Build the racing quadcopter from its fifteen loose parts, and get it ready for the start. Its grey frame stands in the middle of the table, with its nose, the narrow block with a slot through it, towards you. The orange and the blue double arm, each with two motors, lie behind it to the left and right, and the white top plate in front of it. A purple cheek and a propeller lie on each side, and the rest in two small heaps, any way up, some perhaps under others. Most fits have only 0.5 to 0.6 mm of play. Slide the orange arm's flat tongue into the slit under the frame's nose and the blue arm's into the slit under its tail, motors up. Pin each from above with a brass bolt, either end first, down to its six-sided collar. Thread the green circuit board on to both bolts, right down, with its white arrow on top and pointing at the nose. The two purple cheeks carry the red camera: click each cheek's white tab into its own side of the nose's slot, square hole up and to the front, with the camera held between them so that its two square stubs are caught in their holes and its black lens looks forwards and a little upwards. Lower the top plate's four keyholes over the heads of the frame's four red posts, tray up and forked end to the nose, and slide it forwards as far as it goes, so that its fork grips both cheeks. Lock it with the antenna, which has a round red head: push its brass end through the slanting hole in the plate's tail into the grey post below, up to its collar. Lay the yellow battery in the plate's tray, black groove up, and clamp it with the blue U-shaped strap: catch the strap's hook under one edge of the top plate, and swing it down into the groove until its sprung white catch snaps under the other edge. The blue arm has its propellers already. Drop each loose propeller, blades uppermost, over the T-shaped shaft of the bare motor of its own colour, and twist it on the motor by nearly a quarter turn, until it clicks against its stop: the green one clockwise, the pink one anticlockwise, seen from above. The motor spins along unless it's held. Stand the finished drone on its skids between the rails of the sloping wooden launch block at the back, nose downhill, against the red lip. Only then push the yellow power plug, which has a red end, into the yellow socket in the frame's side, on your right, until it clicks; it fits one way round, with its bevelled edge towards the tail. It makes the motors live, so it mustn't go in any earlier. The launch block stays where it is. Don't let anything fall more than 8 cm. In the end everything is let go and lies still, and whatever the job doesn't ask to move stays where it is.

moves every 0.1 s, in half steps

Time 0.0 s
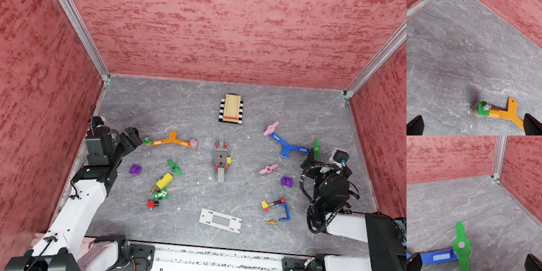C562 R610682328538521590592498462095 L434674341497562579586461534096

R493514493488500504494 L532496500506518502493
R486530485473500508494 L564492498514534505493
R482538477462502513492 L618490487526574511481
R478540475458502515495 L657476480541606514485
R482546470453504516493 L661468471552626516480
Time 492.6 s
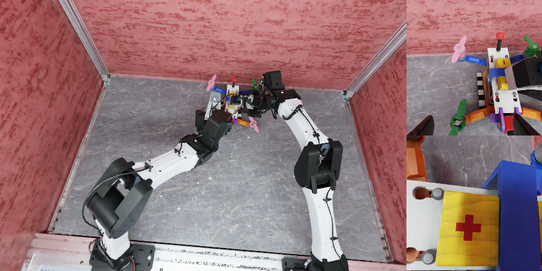C562 R539695386441573536503458591031 L513668365513541590599498486076

R542506502494510491500
R543488494494510491500
R548474487494510491500
R552458478494508491500
R551442472496508492500
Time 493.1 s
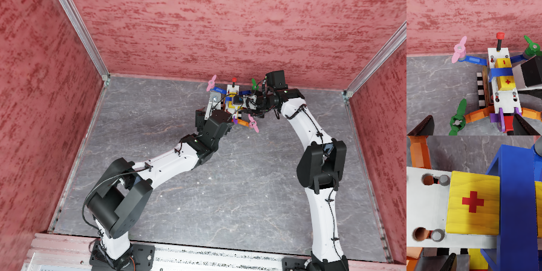C562 R542693384442574534505461592031 L513668365513541590599498486076

R542436475500506493500
R531436483505504493500
R523454492505504493500
R521474495502504494500
R519490496500504493500
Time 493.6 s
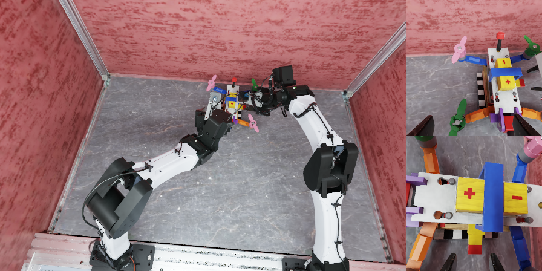C562 R545685381443574535505460592031 L513668365513541590599498486076

R519492496500504493500
R520492499502504494500
R520490499502504494500
R519486501502504494500
R514484505503504495500
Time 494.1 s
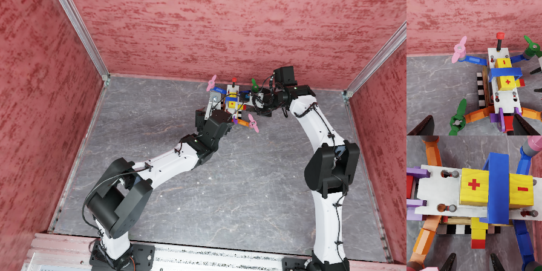C562 R547686381445575535505461592031 L513668365513541590599498486076

R508486503
R501490503
R498494503
hold
hold
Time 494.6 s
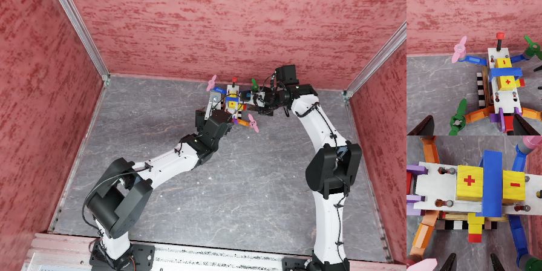C562 R548684381446576537506460591031 L513668365513541590599498486076

hold
hold
hold
hold
R497504501
R498506499
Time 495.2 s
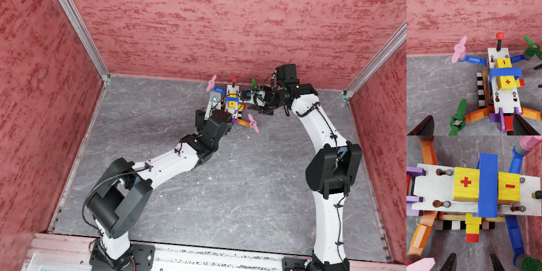C562 R548683381446575537506459591031 L513668365513541590599498486076

R498508499
R498508499
R498508499
R500508500
R501508498
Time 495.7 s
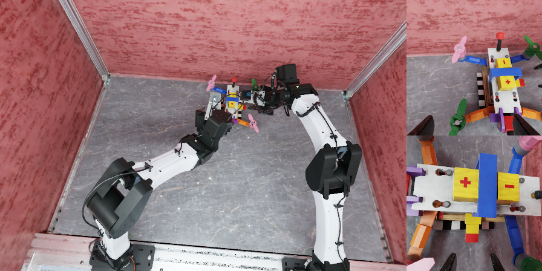C562 R548683381446575537506459591031 L513668365513541590599498486076

R500508500
R498508499
R498506499
R498508499
R500506500
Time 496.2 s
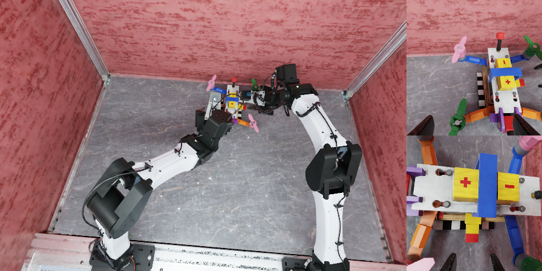C562 R548683381446575537506459591031 L513668365513541590599498486076

R501506498
R501506498
R498506499
done
